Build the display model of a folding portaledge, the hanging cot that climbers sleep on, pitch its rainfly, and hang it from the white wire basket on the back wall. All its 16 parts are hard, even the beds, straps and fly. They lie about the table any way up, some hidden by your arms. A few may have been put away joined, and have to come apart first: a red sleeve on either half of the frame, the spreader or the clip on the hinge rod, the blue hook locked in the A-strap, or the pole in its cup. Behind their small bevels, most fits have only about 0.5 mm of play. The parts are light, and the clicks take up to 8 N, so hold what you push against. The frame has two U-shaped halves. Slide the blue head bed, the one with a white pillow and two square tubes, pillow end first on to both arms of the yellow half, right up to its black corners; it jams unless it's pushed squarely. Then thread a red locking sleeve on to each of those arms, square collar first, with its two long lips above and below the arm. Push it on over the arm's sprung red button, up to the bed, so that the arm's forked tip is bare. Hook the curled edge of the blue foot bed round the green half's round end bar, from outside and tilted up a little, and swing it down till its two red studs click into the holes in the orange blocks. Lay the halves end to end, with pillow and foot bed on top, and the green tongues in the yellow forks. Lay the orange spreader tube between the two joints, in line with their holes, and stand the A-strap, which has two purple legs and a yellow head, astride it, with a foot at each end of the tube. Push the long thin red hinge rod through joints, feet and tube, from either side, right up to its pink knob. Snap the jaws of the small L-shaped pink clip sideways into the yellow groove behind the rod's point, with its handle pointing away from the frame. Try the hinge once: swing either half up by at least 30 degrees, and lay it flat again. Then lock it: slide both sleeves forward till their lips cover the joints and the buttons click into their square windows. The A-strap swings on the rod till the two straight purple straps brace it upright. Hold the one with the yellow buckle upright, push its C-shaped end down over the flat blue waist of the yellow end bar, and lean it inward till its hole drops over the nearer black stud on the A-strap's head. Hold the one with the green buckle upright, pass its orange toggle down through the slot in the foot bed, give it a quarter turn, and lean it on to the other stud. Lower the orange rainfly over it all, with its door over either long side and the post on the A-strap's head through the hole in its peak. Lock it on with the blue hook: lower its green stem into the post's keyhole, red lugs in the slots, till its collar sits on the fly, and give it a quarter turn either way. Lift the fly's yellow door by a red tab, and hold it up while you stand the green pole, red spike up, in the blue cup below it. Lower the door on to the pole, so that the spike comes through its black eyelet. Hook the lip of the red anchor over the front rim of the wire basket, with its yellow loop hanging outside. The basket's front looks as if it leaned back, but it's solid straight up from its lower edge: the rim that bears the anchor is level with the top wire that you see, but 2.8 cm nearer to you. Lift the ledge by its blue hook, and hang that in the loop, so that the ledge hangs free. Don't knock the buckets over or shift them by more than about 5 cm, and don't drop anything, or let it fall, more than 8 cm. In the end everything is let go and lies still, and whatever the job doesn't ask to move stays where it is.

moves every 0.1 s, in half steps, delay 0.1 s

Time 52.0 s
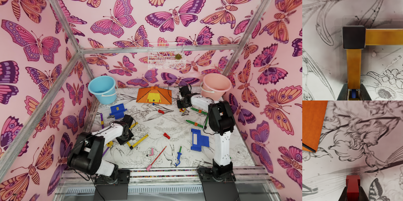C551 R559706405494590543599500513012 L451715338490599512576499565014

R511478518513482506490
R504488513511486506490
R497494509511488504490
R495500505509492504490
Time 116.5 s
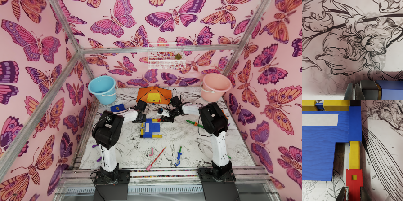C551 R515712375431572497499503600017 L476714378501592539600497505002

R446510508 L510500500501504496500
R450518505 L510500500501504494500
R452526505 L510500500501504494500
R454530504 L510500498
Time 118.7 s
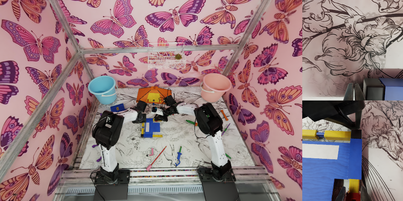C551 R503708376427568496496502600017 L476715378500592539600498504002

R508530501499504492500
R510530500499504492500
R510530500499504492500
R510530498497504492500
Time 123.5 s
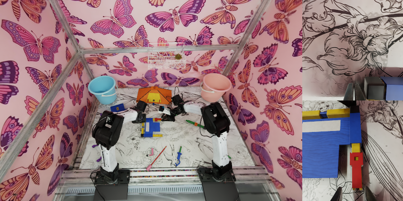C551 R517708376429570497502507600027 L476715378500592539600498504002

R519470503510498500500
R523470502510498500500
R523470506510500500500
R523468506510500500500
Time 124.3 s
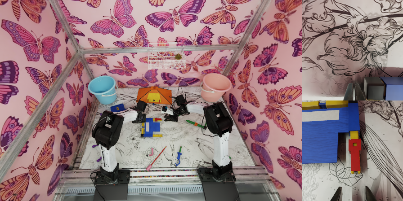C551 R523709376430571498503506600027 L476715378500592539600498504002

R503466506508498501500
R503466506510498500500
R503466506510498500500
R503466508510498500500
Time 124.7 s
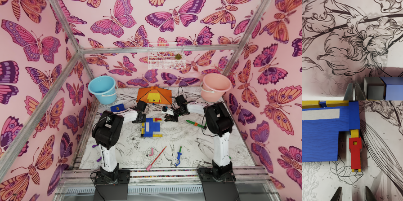C551 R523708375430571498503506600027 L476715378500592539600498504003

R503470506508498501500
R503482506
R503494506
R501500504
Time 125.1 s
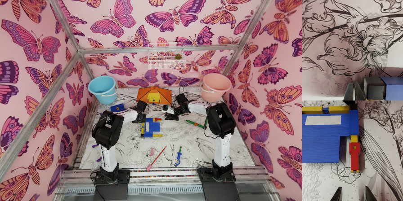C551 R523704376429570500502502600027 L476715378500592539600498504003

R501500504
R499500504
R499498506
R499498504
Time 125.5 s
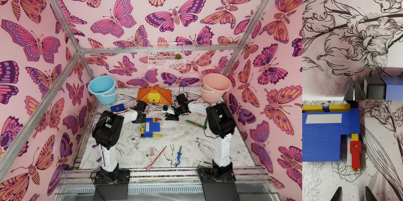C551 R523704376430571499502503600027 L476715378500592539600498504003

R498500502
hold
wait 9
R474510501
R453514500
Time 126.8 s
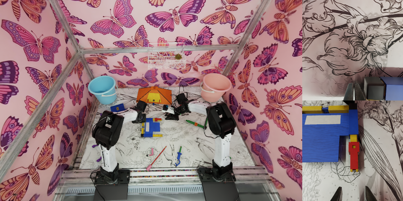C551 R523704376429571500502502600027 L476715378500592539600498504003

R441518502
R447520501
R458526501
R470528505
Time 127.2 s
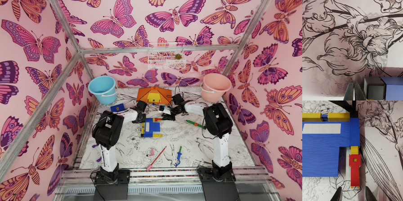C551 R516705376429571500501501600027 L476715378500592539600498504003

R473530507
R472528505
R478528502
R484526503
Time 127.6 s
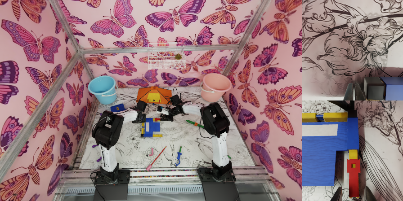C551 R514708376430571500502502600027 L476715378500592539600498504003

R488528502
R490530500
R489532498
R491528496
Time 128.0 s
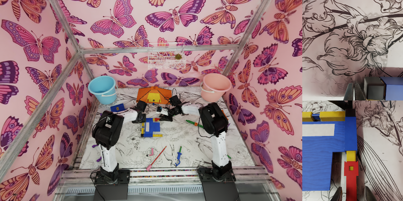C551 R513710377429571501503501600027 L476715378500592539600498504003

R493522493
R492520491
R492520491
R494518491
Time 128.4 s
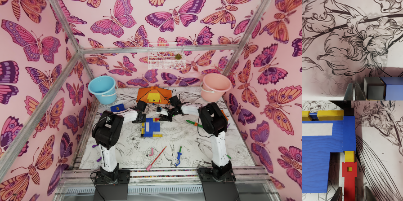C551 R512711378429571502503500600027 L476715378500592539600498504003

R497514492
R499506496
hold
hold
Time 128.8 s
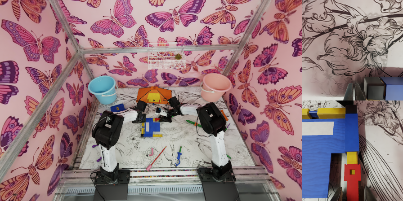C551 R511712377429571501503502600027 L476715378500592539600498504003

R502502498
R502502498
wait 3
R500500500500498500490
R496500501500498500490
R498500500500498500494 L500500502500502500500
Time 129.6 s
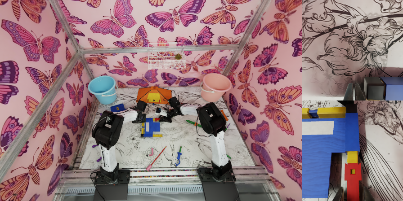C551 R512713377430571500503502600020 L476715378500592539600498504003

L503500504
R488498502 L505500505500506500500
R480498502 L509500506500506500500
R470496501 L516504501498510498500
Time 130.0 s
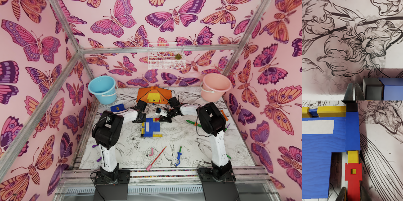C551 R511713377430571500502502600017 L476714379500592540600498504003

R462494503 L524506498495512497500
R458494501 L529510493495512495500
R458494501 L529512491495512495500
R465494500 L525516491495510495500
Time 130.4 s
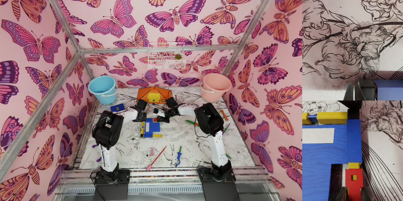C551 R507713376430572500502502600017 L478712380502591541600497502003

R472494501501498504500 L525516491495510495500
R476494502 L525514491495510495500
R483494505 L519514493495508497500
R489494506503498504500 L513516494496506499500
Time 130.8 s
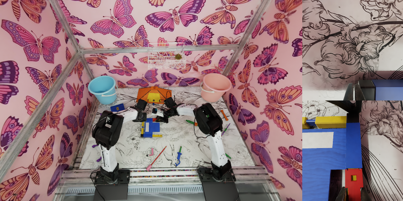C551 R505713376431572500503503600017 L478713380502591541600497501003

R494494509 L509516494496504499500
R496494509 L507516495496504499500
R501494508 L501514496496502501500
R508494509 L498514498496502503500
R508494509 L498514498
R505496507 L501514496
R505496505 L501514496
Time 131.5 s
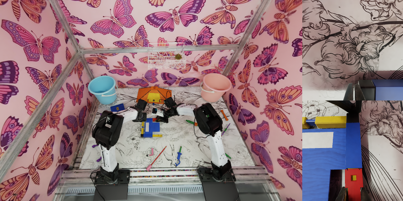C551 R505713376431572500502502600017 L478713380502591541600497501003

R503496506 L503514495
R503494506 L503514495
R503494506 L503514495
R503496504 L501514496
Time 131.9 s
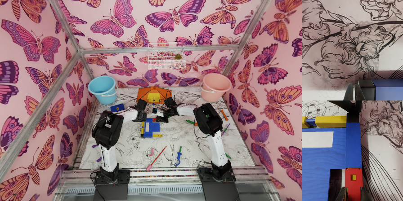C551 R506713376430572500502502600017 L478712380502591541600497501003

R500496502 L501514496
R498496500 L501514496
R498496500 L500510498
L500504498
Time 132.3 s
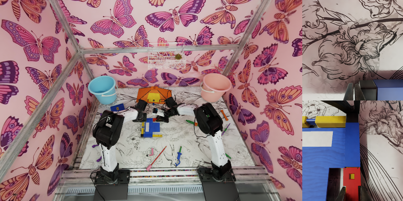C551 R506713377430571500501502600017 L478714379503592539600497500003

hold
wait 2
R506484501500502500507 L492488501
R514468501500500500507 L484476501
R533450502500506498505 L484452501
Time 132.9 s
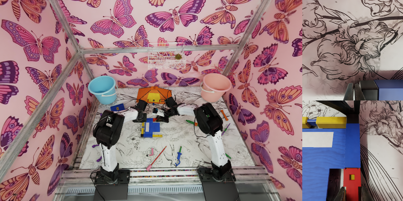C551 R506713377430571499501502600022 L478714379503592539600497499003

R548430506500510498500 L486430500
R556430516502524498500 L492432499
R561440522501536496500 L496448499
R563464521499544494500 L493474493
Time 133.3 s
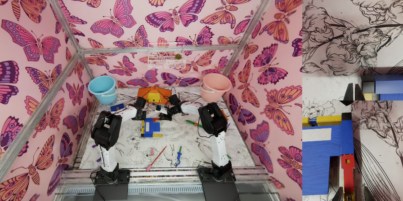C551 R513707379430571502507504600024 L477708380503592539600497499003

R562478530498550490500 L490490490
R561480536500554490500 L493488493
R563474544504556491500 L493488495
R563468546506558491500 L493486497
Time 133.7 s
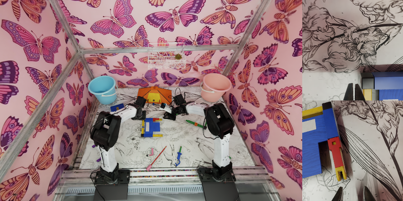C551 R522707381435575513528508596024 L477707379503592538600498499003

R564466550506558491500 L496488499
R561468548507556493500 L496492501
R556470541507550493500
R551472534507544493500 L498504498
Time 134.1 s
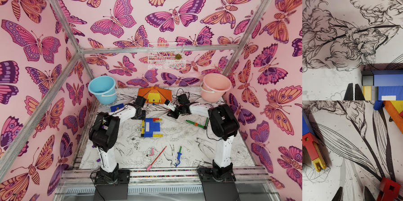C551 R531706386443577527551507586024 L476705379503592539600497500003

R535472526507532495500 L498504498
R531470523509528496500 L498504498
R528472521509526496500 L500504498
R530470521509526496500 L500504498
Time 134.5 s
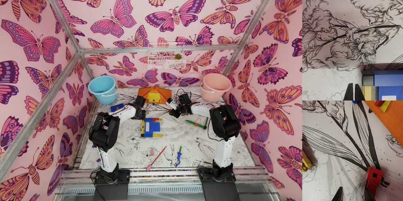C551 R535706388449579533562507578024 L476705380503592539600497500003

R528468521509524496500 L500504498
R528468521509524496500
R530468521509524496500
R526468518509520496500 L500504498
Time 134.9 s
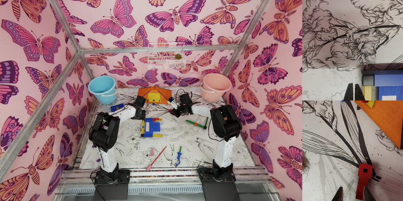C551 R538706390453580537568507573024 L476705380503592539600497500003

R521470515509516496500
R514470512512512498500
R512468510512510498500
R510468510512510498500
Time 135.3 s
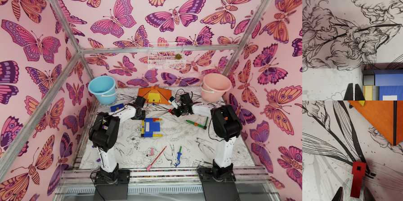C551 R540706391455581539571506570024 L476705379503592539600497500003

R510468510512508498500
R506472511510506498500
R503482508506504499500
R502498502
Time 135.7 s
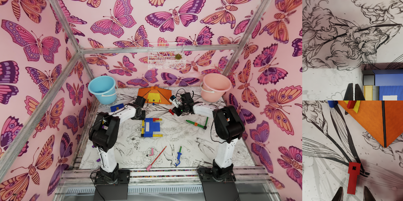C551 R541702392457579544573503568024 L476705379503592539600497500003

R500504498
R500504498
hold
hold
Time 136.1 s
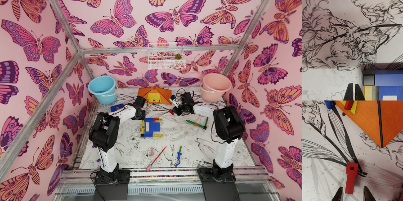C551 R541702392458579545574502567024 L476705379503592539600497500003

hold
R498502498
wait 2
R487520508500508500518
R478532514500516500518
R475542521500522500510
R477546516498518500500
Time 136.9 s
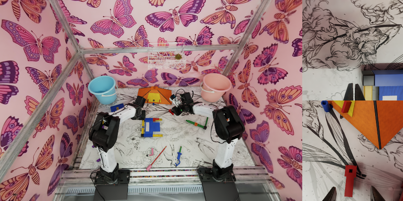C551 R540702393459578547577502564042 L476705379503592539600497500003

R483544517498514500500
R490534522500512500500
R490530524502510500500
R487524521502506500500
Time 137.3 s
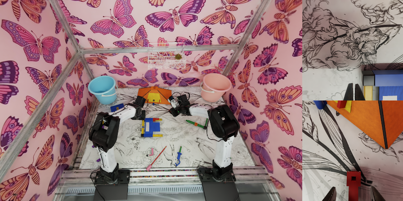C551 R538708394463579548581503559042 L476705379503592539600497500003

R483520521
R484516523
R484518523
R485522521
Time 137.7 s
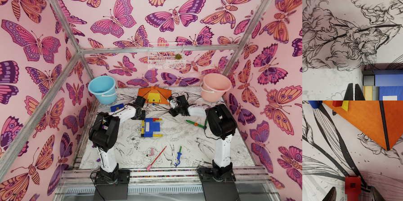C551 R537710396463579549582503557042 L476705379503592539600497500003

R487518517
R488514512
R488510510
R490508510
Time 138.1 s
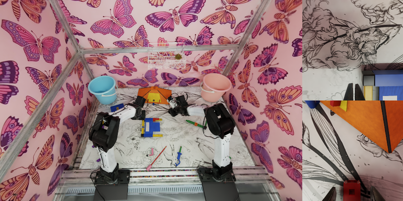C551 R537711397463579549582503557042 L476705379503592539600497500003

R490508510
R492510510
R493508507
R497506505
R498502502
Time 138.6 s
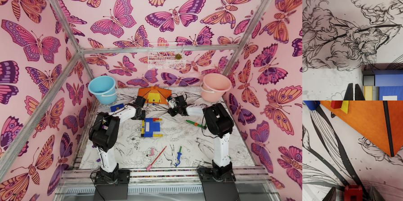C551 R536712398463579549582502557042 L476705379503592539600497500003

hold
hold
hold
hold
R500502500500500500473
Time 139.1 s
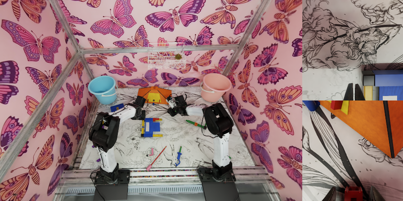C551 R535712398463579550582502557042 L476705379503592539600497500003

R500502500500500500473
R500502500500500500485
hold
hold
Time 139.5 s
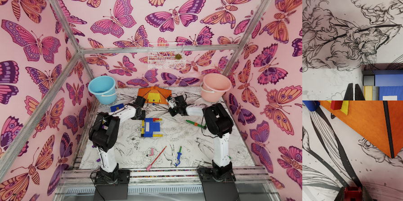C551 R535712398463579550582502557020 L476705379503592539600497500003

hold
R500502498498500500506
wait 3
R502486498 L501504469492500501500
R502472500 L501508439484500501500
R502458500500500498500 L499510413478500502500
R504462499 L502496431484500499500
R502456487502496500500 L504484430483500497500
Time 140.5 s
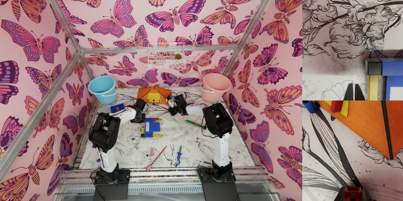C551 R535711399464579549582503557020 L475709371500595531600500500003

R498448478502492500500 L503484426481498495500
R495438472504488499500 L504490408477498496500
R490446457504480501500 L503496394473500497500
R487462439504472501500 L503498392471500497500
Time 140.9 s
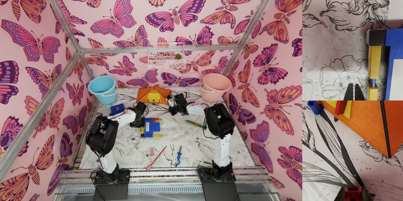C551 R535708397463579548581502558020 L475709361499597523600501500003

R486482423500466500500 L501498392471498495500
R487486439500472500500 L500494423477496496500
R480482434502466502500 L501490451485496495500
R476478423503458504500 L504486477493498495500
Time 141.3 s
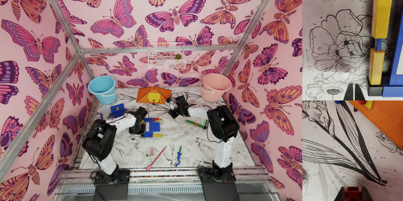C551 R534707389459581543574502567020 L474711348499599511600501499003

R482478432503464504500 L505486485495498495500
R477476427505460505500 L503486485
R475480417505456505500 L503486485
R481482428503462504500 L504488489
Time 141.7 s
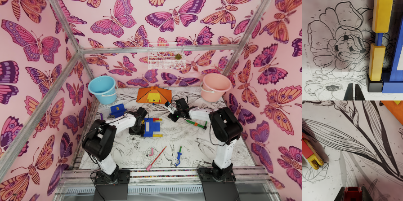C551 R531708380453581536563502578020 L474711347500600510600500500003

R476480423503458506500 L503492493
R475482419503456506500 L501498496
R483484426503464506500
R481486418501460504500
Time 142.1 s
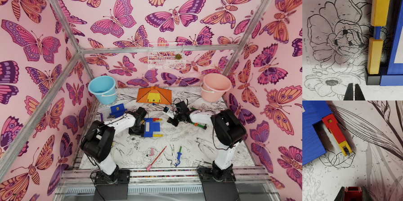C551 R528708370448581527548502588020 L475709346501600508600499500003

R480486410501456504500
R486486423501462504500
R485488413499458504500
R484490411499458504500
